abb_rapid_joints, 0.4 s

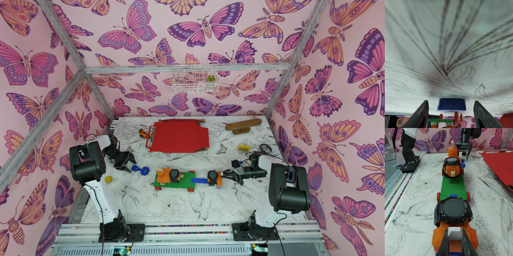R joints -9 94 45 -57 -71 -107, 230 -175 124, 5 95 -31, 100 -6 -1, 15. L joints 16 124 83 -66 23 -53, 331 334 17, -14 -46 -88, 96 -28 -1, 56. Camera -107 -27 906, 63 0 -77, -1 -100 -1
T_ROB_R: MoveAbsJ [-9.1,93.6,44.5,-56.7,-71.2,-107.0], vmax, fine, tool0;
T_ROB_R: g_MoveTo 15.1;
T_ROB_L: MoveAbsJ [16.5,124.0,82.9,-65.7,23.2,-53.4], vmax, fine, tool0;
T_ROB_L: g_MoveTo 56.3;

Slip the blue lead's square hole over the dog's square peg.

T_ROB_R: g_MoveTo 14.3;
T_ROB_L: MoveAbsJ [15.0,123.0,80.7,-63.7,23.5,-55.0], vmax, fine, tool0;
T_ROB_L: g_MoveTo 56.5;
